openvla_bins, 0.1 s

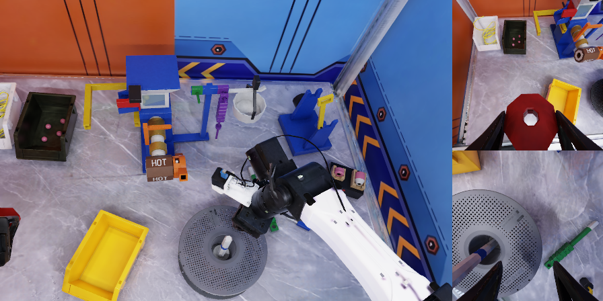R 39 139 748, -38 36 85, 46 -73 51, 65. L -366 114 526, -11 -18 98, 99 3 11, 64. Camera 847, 14 -50 -85

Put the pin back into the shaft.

136 126 126 129 127 128 97 138 129 130 131 132 134 137
